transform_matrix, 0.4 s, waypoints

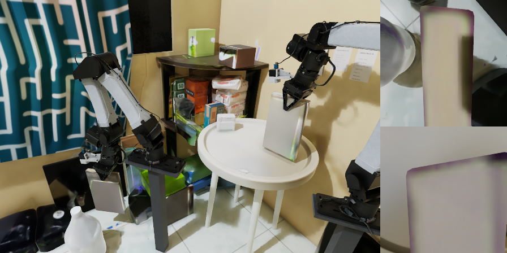R 226 -97 693, 12 23 -97, 87 -49 -1, 29. L -6 570 344, -7 32 -95, 98 21 0, 19. Camera -563 -47 987, 82 33 -47, 38 -93 1
right matrix: 0.474 0.873 0.118 0.226 0.843 -0.489 0.225 -0.097 0.254 -0.007 -0.967 0.693; gripper: 0.029
left matrix: -0.195 0.979 -0.065 -0.006 0.925 0.206 0.319 0.570 0.325 0.002 -0.946 0.344; gripper: 0.019

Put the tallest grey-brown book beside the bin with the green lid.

right matrix: 0.009 1.000 -0.010 0.222 0.957 -0.006 0.289 -0.087 0.289 -0.012 -0.957 0.703; gripper: 0.000
left matrix: 0.178 0.983 0.042 0.016 0.945 -0.183 0.271 0.556 0.274 -0.009 -0.962 0.430; gripper: 0.000
